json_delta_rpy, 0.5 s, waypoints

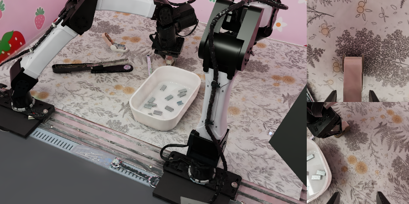R 375 -221 170, 35 60 -72, 85 -52 -2, 45. L 408 -23 47, 34 5 -94, 13 -99 -1, 40. Camera -535 -444 795, 65 34 -69, 45 -89 -2

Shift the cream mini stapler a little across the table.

{"right": {"rotation": {"roll": 0.1, "pitch": 0.0, "yaw": 0.0}, "grip": 0.46}, "left": {"position": {"x": 5.1, "y": 0.4, "z": -11.9}, "rotation": {"roll": -0.2, "pitch": 0.5, "yaw": -0.9}}}
